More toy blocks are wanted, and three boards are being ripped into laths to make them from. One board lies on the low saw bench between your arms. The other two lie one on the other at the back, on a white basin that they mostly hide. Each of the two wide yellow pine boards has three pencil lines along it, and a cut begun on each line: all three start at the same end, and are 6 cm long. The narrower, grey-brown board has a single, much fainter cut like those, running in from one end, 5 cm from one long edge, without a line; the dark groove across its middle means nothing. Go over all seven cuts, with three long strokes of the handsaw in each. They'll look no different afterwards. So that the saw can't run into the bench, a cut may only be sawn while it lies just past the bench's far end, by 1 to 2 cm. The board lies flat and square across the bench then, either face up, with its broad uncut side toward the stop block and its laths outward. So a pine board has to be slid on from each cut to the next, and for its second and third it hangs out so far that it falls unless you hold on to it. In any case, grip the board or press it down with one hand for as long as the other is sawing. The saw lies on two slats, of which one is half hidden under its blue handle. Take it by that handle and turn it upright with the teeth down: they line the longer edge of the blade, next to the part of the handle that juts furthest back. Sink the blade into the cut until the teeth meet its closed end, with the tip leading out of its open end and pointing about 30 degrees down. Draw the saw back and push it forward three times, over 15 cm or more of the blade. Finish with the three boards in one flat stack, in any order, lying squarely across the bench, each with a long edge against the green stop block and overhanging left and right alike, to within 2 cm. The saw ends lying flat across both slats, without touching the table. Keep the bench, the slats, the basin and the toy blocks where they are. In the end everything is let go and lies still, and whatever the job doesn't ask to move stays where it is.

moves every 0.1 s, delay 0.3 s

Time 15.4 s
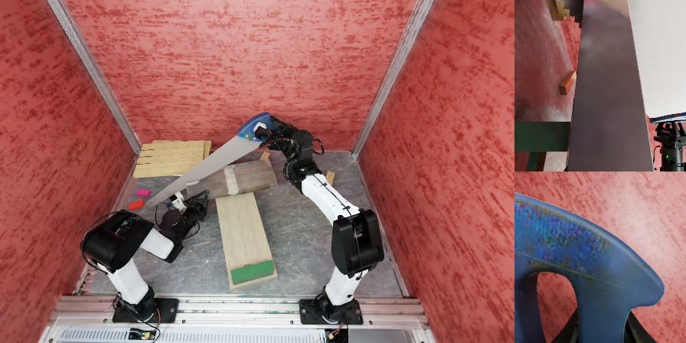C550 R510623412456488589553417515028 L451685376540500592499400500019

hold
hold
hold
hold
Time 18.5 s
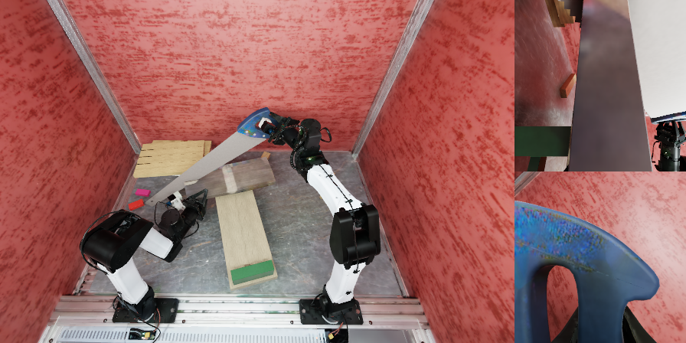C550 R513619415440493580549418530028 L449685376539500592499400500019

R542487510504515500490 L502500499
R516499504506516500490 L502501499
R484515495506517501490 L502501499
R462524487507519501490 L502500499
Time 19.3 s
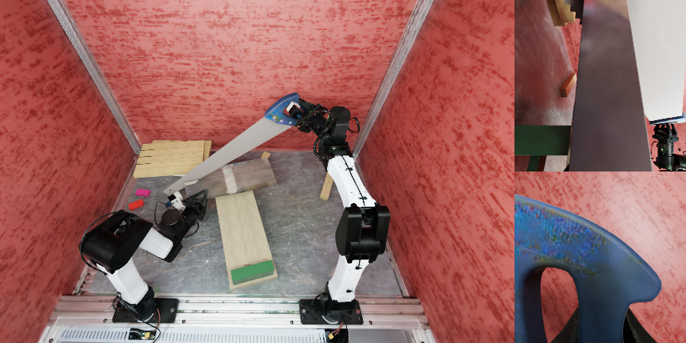C550 R529614421449489585553418522028 L449685376539500592499400500019

R499510497498504499490
R520504504495501499490
R550491513492500499490
R574480520490499499490
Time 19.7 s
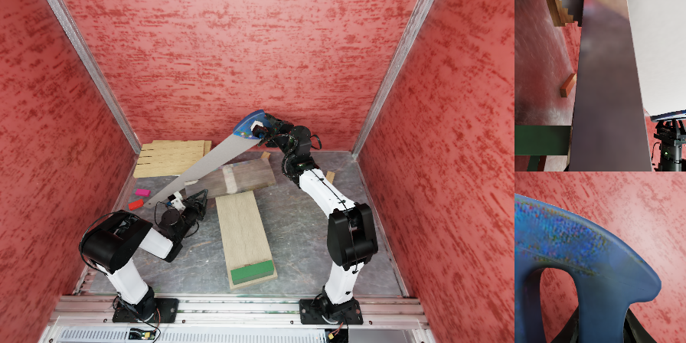C550 R505623414448487585551416518028 L449685376539500592499400500019

R592469523491501499490
R595468524491502500490 L498500501
R577477519493503501490 L498500501
R560486516495505501490 L498500501
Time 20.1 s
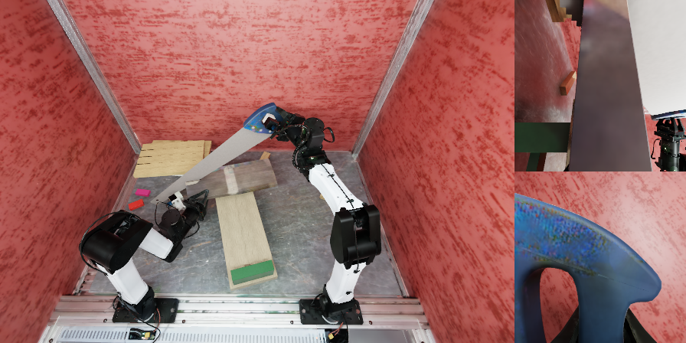C550 R519615418448488585551416519028 L450685376540500592500400500019

R527502506497507501490 L498500501
R502510500500508501490 L497500501
R471523490502509501490 L498501501
R449532482504511501490 L498500501
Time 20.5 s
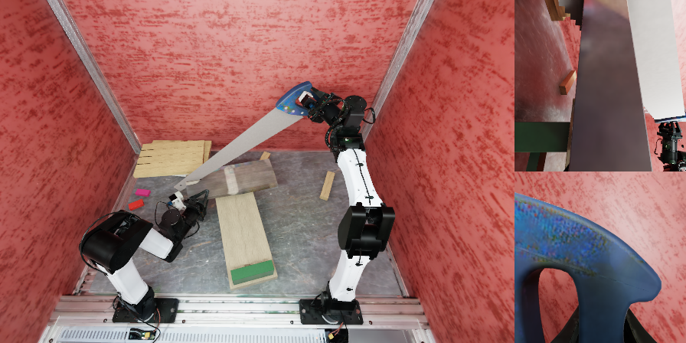C550 R543602423451487586552416517028 L450685376541500591500400500019

R430534475505509499490 L498500501
R425530472506507498490 L498500501
R443525477504504498490
R459524483501502498490
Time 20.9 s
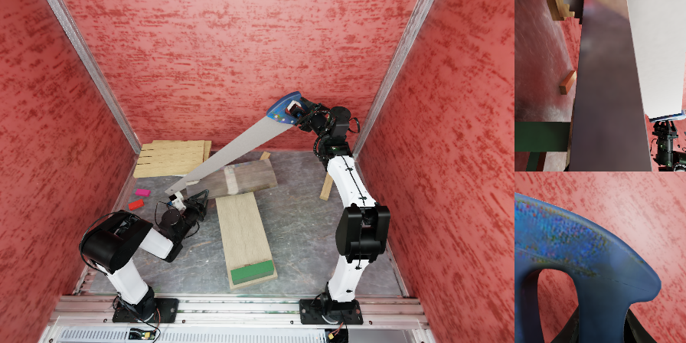C550 R531613421453488587554418518028 L450685376540500591499400500019

R493513493497500499490
R516506501493497499490
R547493510490496500490
R571481516489495500490
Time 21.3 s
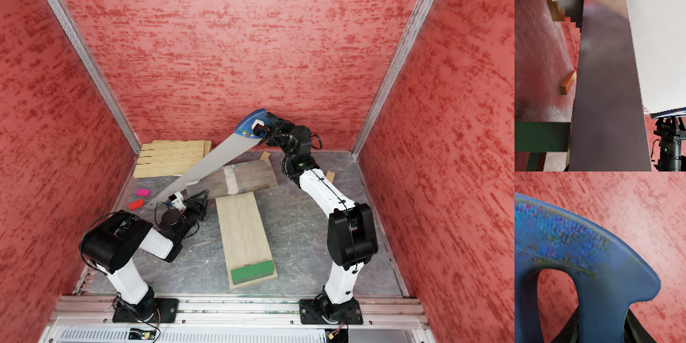C550 R507622415451486586551416516028 L450685376540500591499400500019

R593471521489495502490
R602472524488495504490
R603484525489497507490
R602494525489498510490
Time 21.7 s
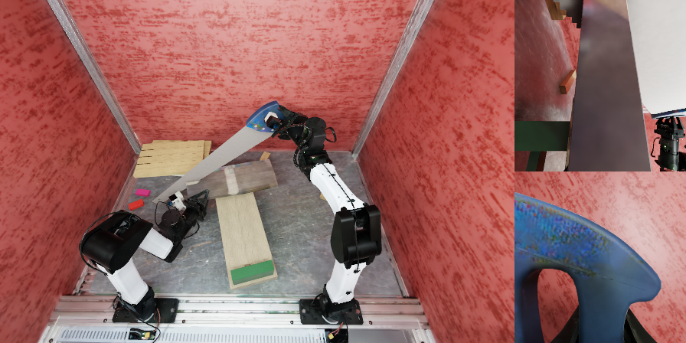C550 R522614419451486586552416516028 L451685376541500591500400500019

R586505520490499510490 L498500501
R571509517492501510490 L498500501
R540509509493501509490 L498500501
R518504504496500508490 L498500501
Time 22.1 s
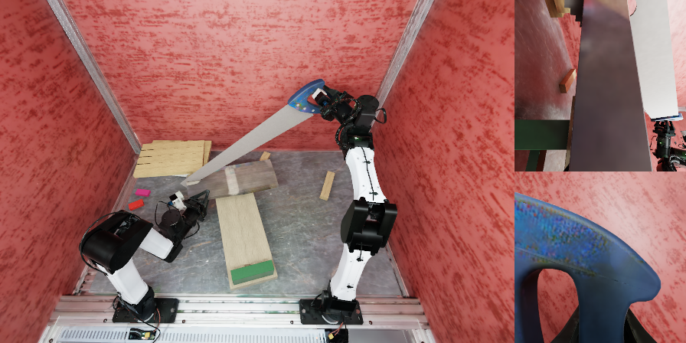C550 R557602427452484586556419516028 L451685375542500591500400500019

R506500500497500506490 L498500501
R504499499497500506490
R504502500495501506490
R505505501494501506490
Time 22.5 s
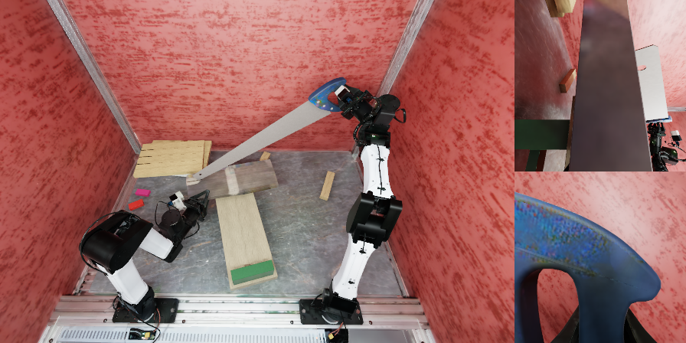C550 R571603430454483587560421516028 L451685375542500591500400500019

R505506502493502506490
R505506502493502506490
R505506502493502506490
R505506502493502506490
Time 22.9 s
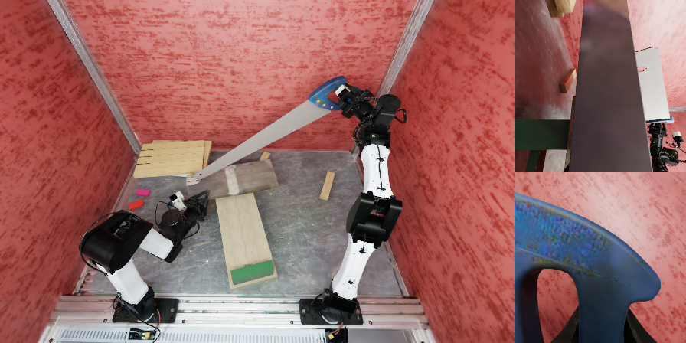C550 R570601430453481586559421515028 L451685375542500591500400500019

R505505502494501505490
R503503500496501504490
R500501499498499502490
R498499498
R497499497
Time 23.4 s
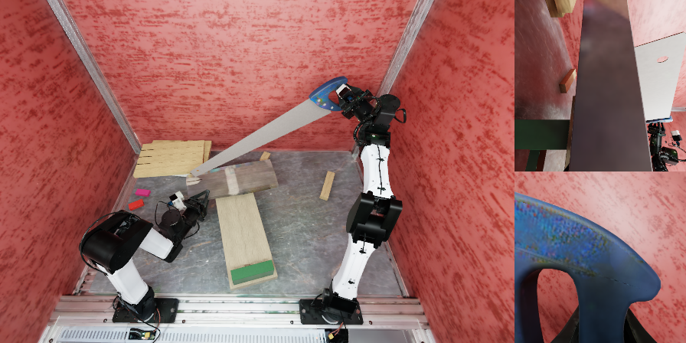C550 R572603431456483588563424517028 L451685375542500591500400500019

R497498497
R497498497
R497498497
R497498497
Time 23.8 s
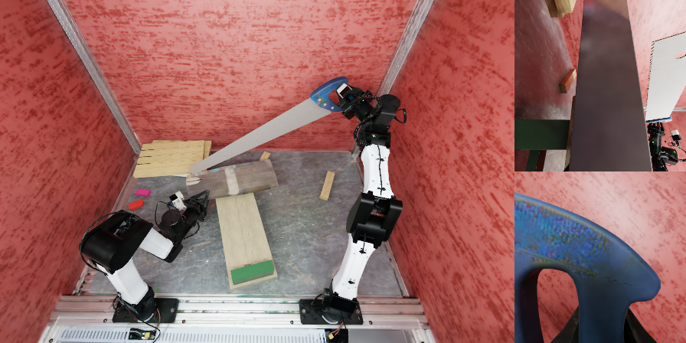C550 R572604431457484589564426518028 L451685375542500591499400500019

R498498498
R499498498
R499498498
R500498499
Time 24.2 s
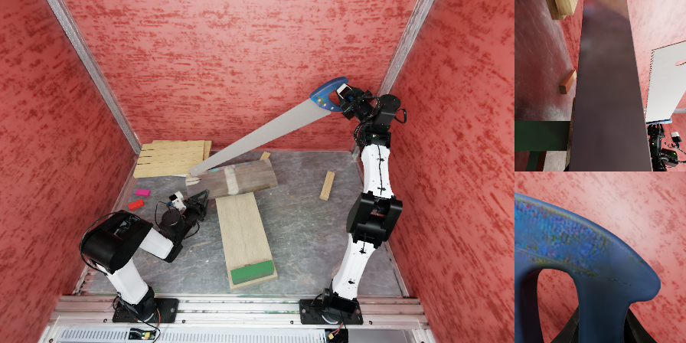C550 R572604431456484588564426519028 L451685376541500591499400500019

hold
R500498499
R497495499501502504490 L501482501506500497490
R494493499501503508490 L500464501512500493490
R483491497499503516490 L500456498513499492490
R473487495499504522490 L499449496515498490490
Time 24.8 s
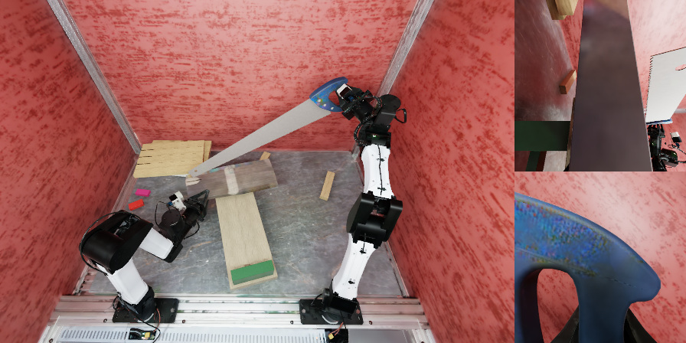C550 R572603431455484588564425519028 L451685376541500591499400500019

R458487492498503526490 L501446486515496489490
R451485490498502528490 L505444476514497488490
R453487490498502527490 L510445461514498487490
R459489491498502525490 L515448452512500486490
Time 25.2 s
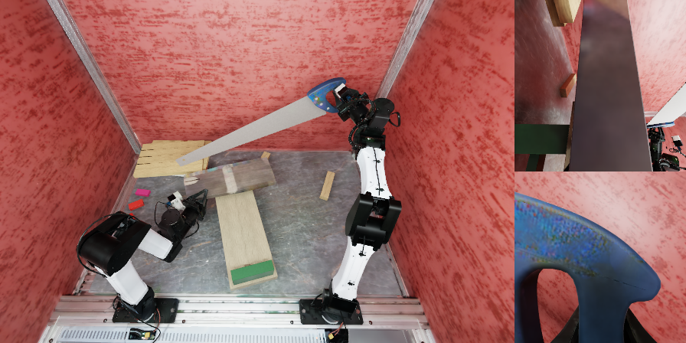C550 R567605430460481589573435519028 L449684376537500593499400500019

R471494494499503518490 L516459444509499486490
R480498497499502512490 L514469441506498486490
R492497499500503507490 L513478439502498486490
R499495499501503505490 L511483439500498486490
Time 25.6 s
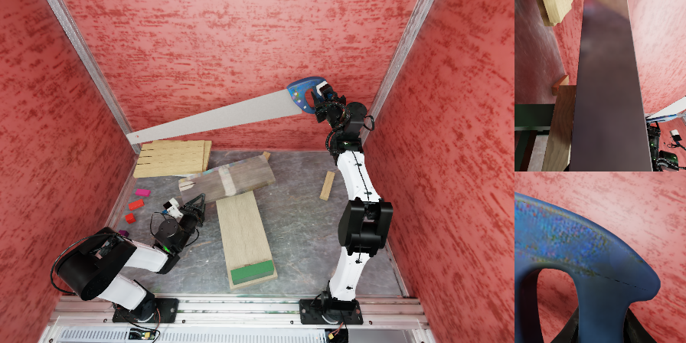C550 R549604427461477589585454525028 L450677364532495595497400496019

R503493498502503503490 L510485440498497486490
R502493498502503503490 L510487440497496485490
R501493497502502502490 L509491441495495486490
R501493497502502502490 L507496442493495487490
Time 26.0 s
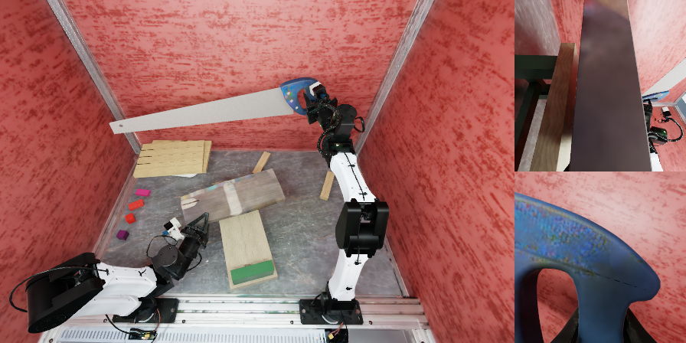C550 R544605427463477590588460526028 L457675343534495594494400497019

R502493497503501502490 L508499447493497488490
R501493497503501501490 L512500452493499488490
R500494498 L516501461494500489490
R499495498 L519501466495502489490
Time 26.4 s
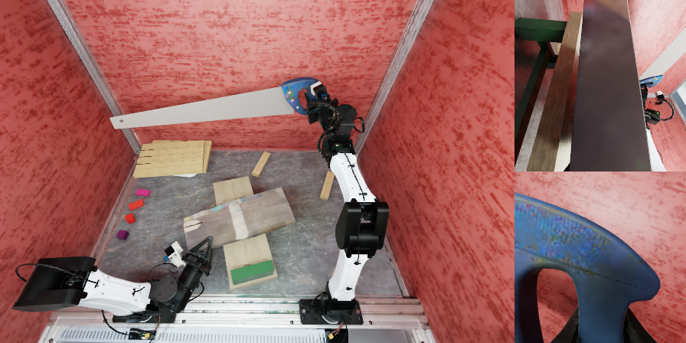C550 R545605427465477591589461524028 L462676322536497593492400500019

R499497499 L518503473496504491490
R499499500 L517506477498505495490
L515504483498505496490
L514502486499506497490
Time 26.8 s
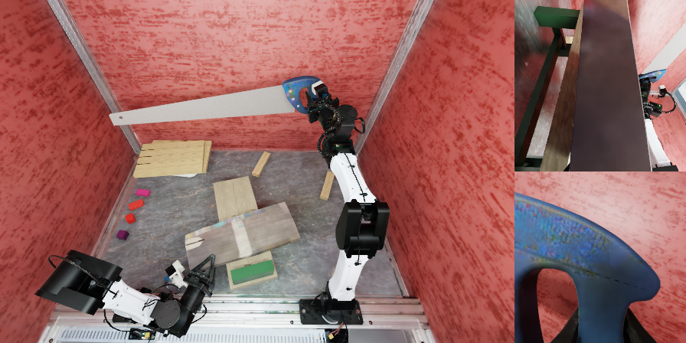C550 R545603427466475591589461523028 L466679310535499594491400502019

L513504489500506500490
L511509491502506503490
L511509492502506505490
L510506492501507503490
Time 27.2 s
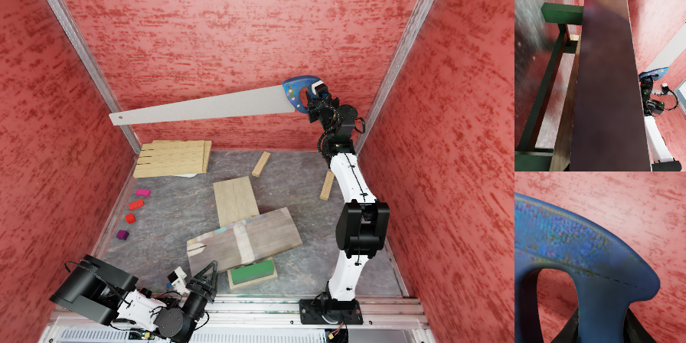C550 R545603426466474590589461523028 L467681307535499594491400503019

L509500492499507498490
L509499493499507497490
L509499493499507497490
L509499493499507497490
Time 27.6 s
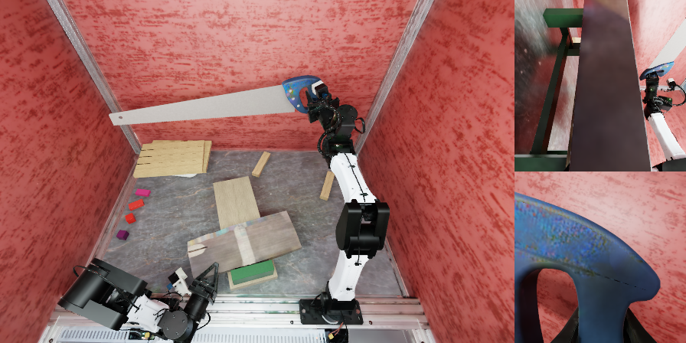C550 R545603426466474590589461523028 L467684307535499594499400500019

L509499492499507497490
L509499492499507497490
L508499493499506497490
L506499495499505497490
L504498498499502497490
L502498499499501497490
L501498499499501497490
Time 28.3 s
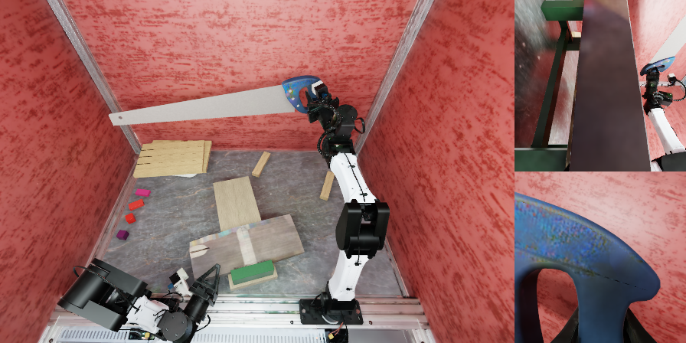C550 R545603426466474590589461523028 L469684305538499592499400500019

L501498499499501497490
L501498499499501497490
L501498499499501497490
L501498499499501497490
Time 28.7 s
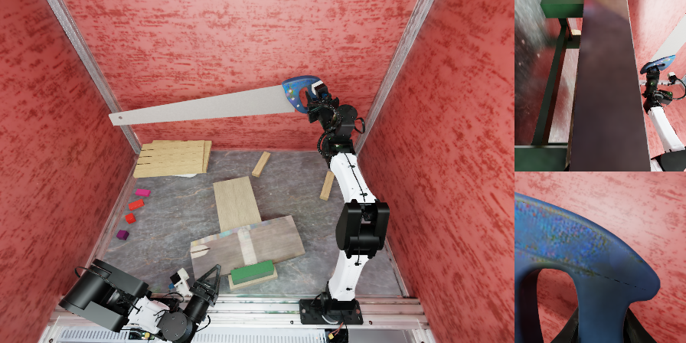C550 R545603426466474590589461523028 L469685305539499592499400500019

L501498499499501497490
L501498499499501497490
L501498499499501497490
L501498499499501497490
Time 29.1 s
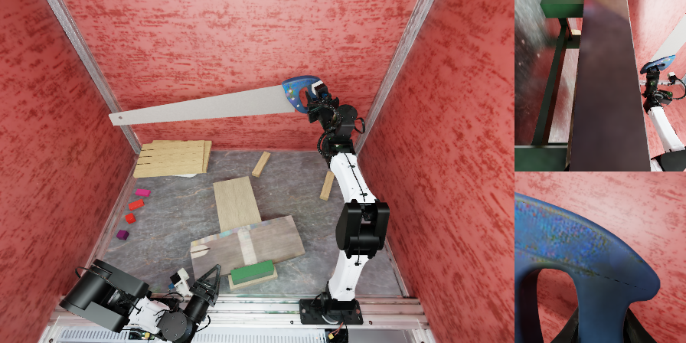C550 R545603426466474590589461523028 L469685305539499592499400500019

L501498499499501497529
L501498499499501497529
L500498500499500497524
L496499503500497500500
L495500504500496501500
L495501504500496501500
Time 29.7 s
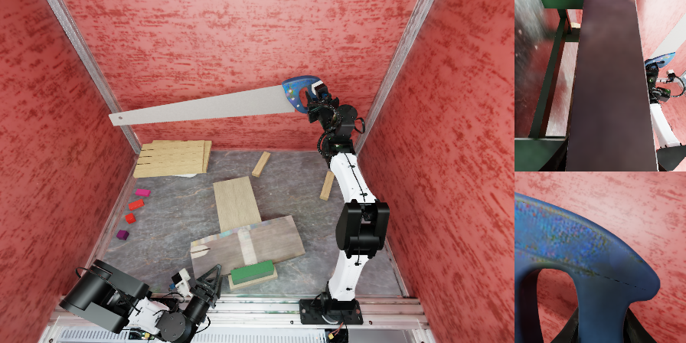C550 R545603426466474590589461523028 L470684304543499590496400501047

L496501504500496502500
L497501503501497502500
L498501502501498503500
L499503501502499505500
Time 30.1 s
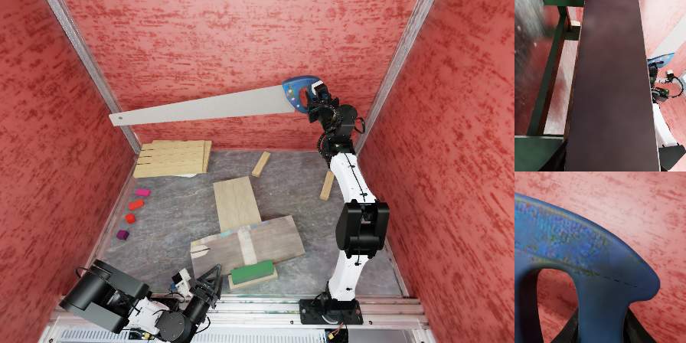C550 R545603426466474590589461523028 L470684304543499590494400502047

L500503498502501505500
L501503494502503506500
L501504484503509507500
L502505476504514508500
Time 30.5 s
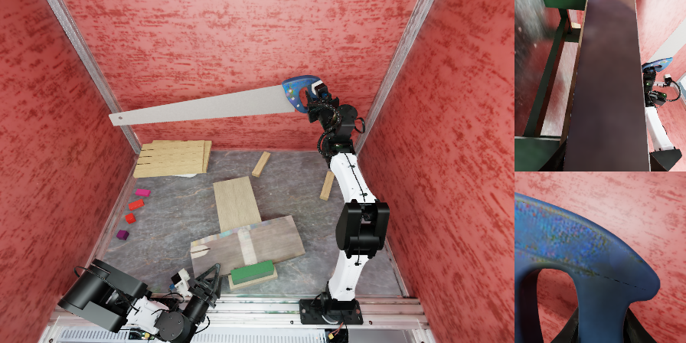C550 R545603426466474590589461523028 L470683304541499591492400503047

L501508470506517511500
L501510470507518512500
L501509477507515511500
L500507483507511510500
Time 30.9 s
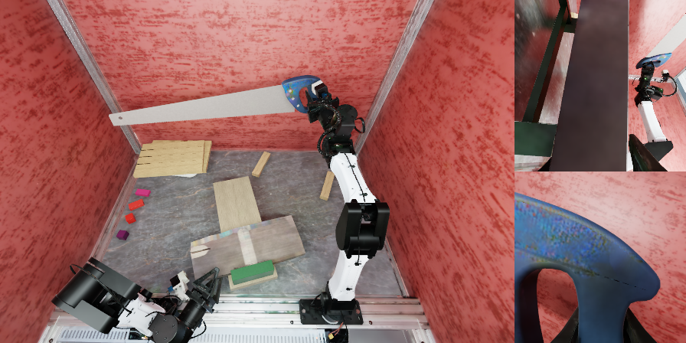C550 R545603426466474590589461523028 L470682300548499588489401505047

L501507490509507513500
L502507493511506515500
L504498495511506515500
L506491494511507516500
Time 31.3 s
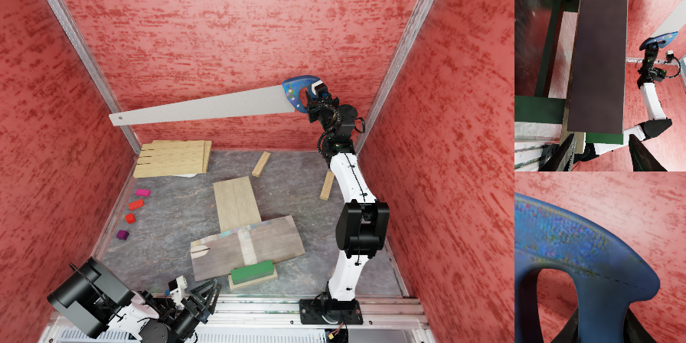C550 R545603426466474590589461523028 L470682293559499581492400505047

L509481499511507517500
L513477503512507519500
L516481519513505521500
L518485532513503522500
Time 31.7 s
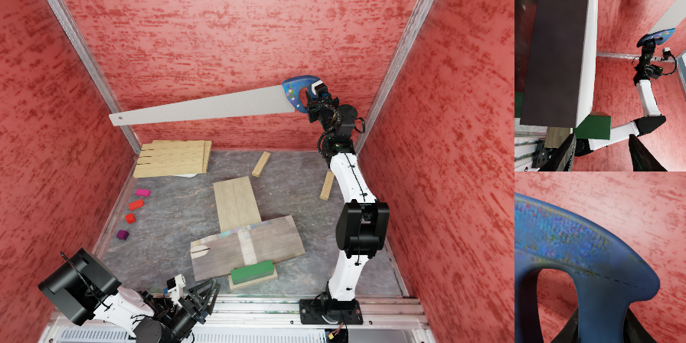C550 R545603426466474590589461523028 L470676293561498579489401506047

L515492549510500521500
L513497556507500519500
L505506562505499517500
L499512565503499516500
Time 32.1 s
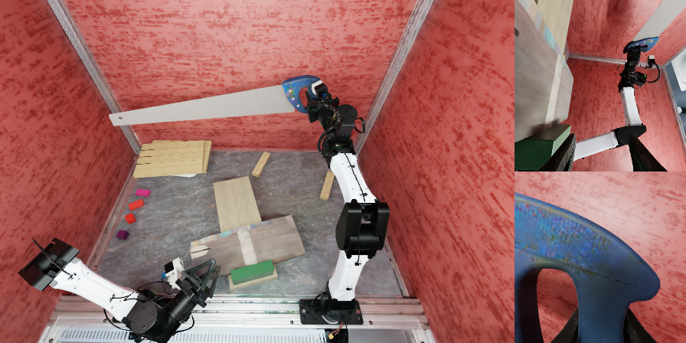C550 R545603426466474590589461523028 L471661303557495582485401504047

L490517563501499515500
L484518561499500513500
L478522554498503512500
L473526548497506511500
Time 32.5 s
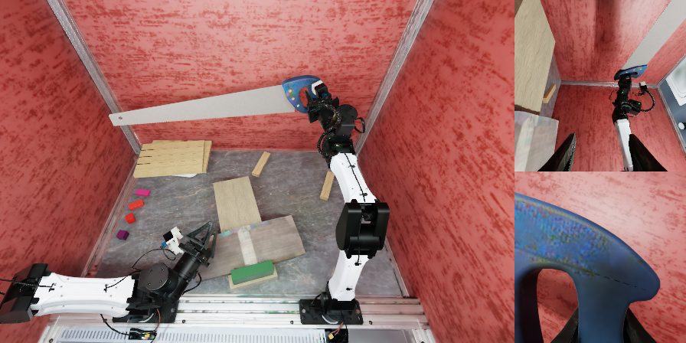C550 R545603426466474590589461523028 L465655328542492590488401496047

L470530539497510509505
L469535531497514509505
L469539525496518509500
L470537523497520509500
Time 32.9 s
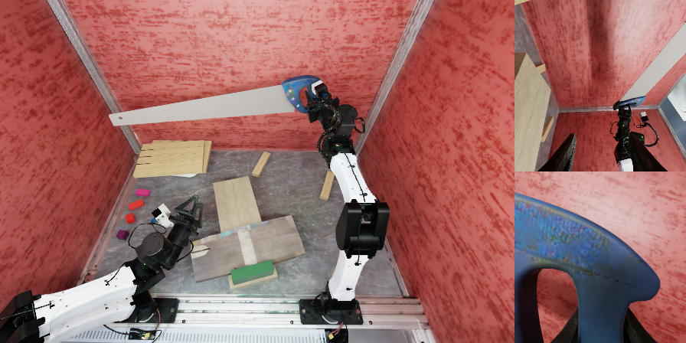C550 R545603426466474590589461523028 L450655350530489595492401491048

L472538521496522508500
L473539520495522507500
L470540521494521505500
L467534524495519504500
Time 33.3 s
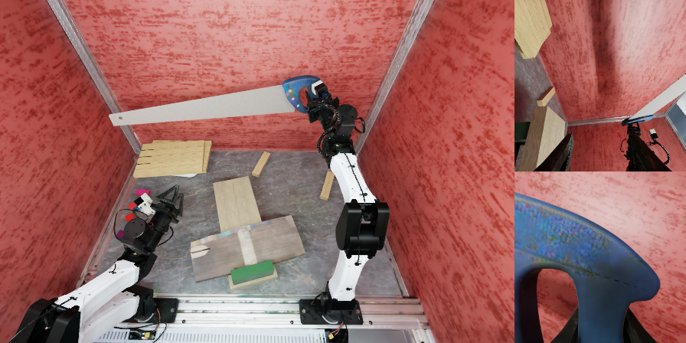C550 R545603426466474590589461523028 L430662364530490595499400490051

L463529528496517503500
L460529528496515503500
L458534528495514502500
L457539528493513501500
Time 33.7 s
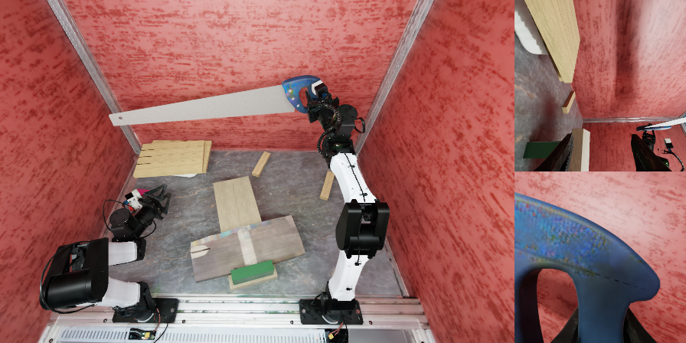C550 R545603426466474590589461523028 L412676374538499592501400499051

L455541528492512499500
L454542528491511498500
L457541526490509497500
L461541524489508496500
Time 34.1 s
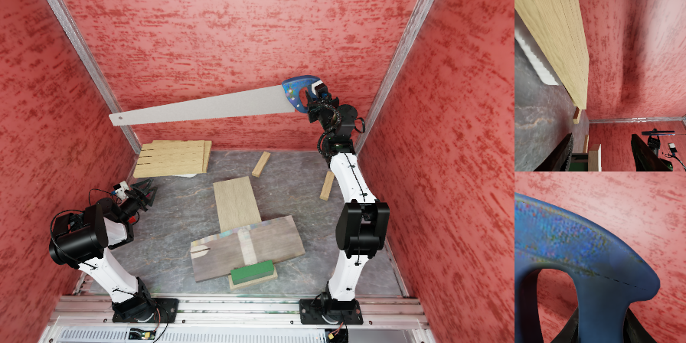C550 R545603426466474590589461523028 L393683386544500590504400498051

L474535516489506496500
L483531511490505495500
L495527503490504494500
L501526499490504494500
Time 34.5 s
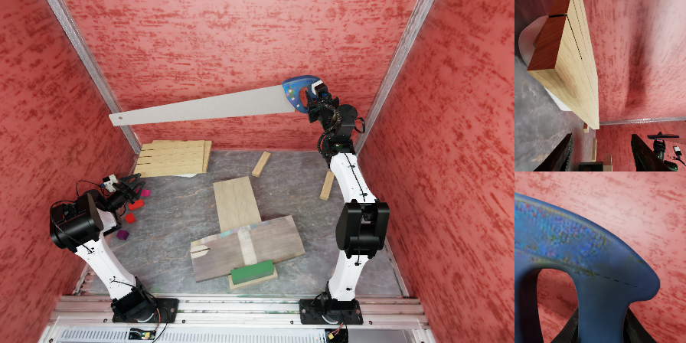C550 R545603426466474590589461523028 L376689397547501588508400497051

L503525497490503494500
L503523497490503494500
L503523497490502494500
L503523497490502493500
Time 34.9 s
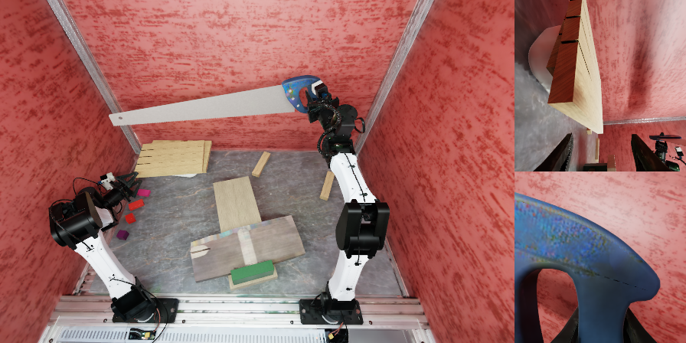C550 R545603426466474590589461523028 L372690399549501587509400497051

L502521498491502494500
L501517498492501494500
L501511499494501496500
L500505500496500497500
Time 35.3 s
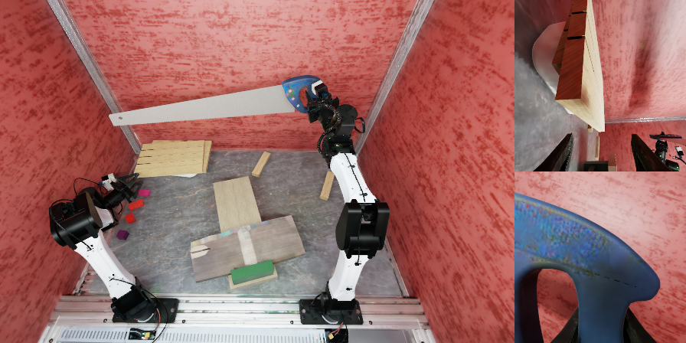C550 R545603426466474590589461523028 L373693399550503587508400499051

hold
hold
hold
hold
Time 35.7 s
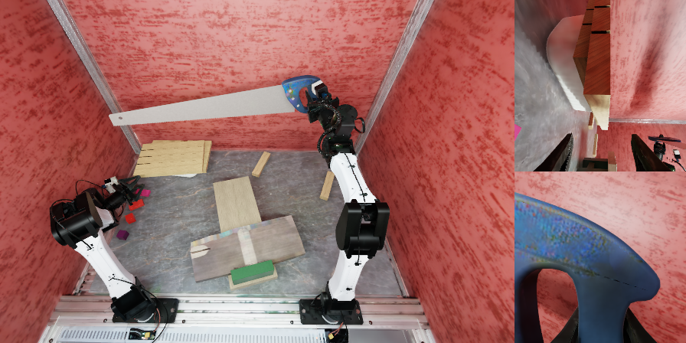C550 R545603426466474590589461523028 L373696399551506586504400505051

hold
L500498500
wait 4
L500497503
L499497506501499500500
L498496512502499499500
L498497517502499498500
L498500521502499498500
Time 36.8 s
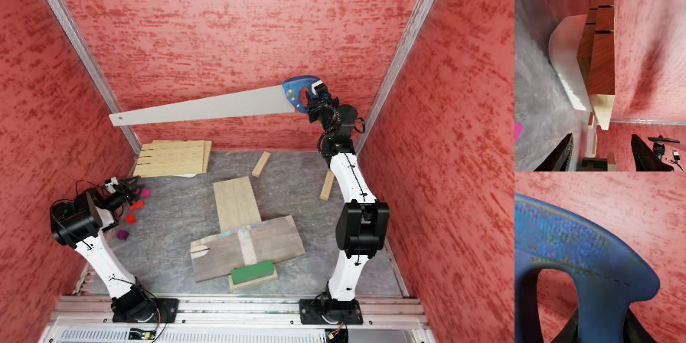C550 R545603426466474590589461523028 L373696399551506586503400506051

L501503522502499497500
L503503523502500497500
L503502523502500497500
L502501522502500497500
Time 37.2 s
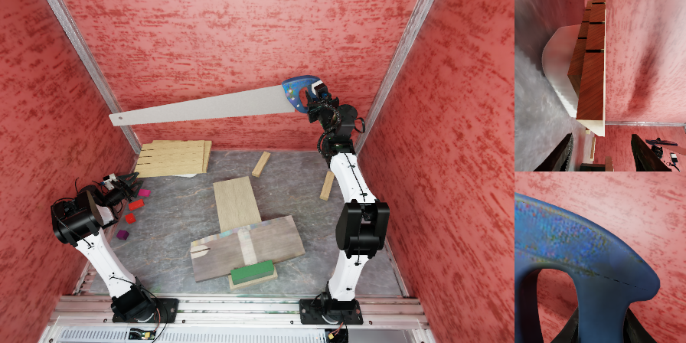C550 R545603426466474590589461523028 L371695403550504587502400503051

L501501522502499498500
L502502517
L503503513501500499500
L504504507
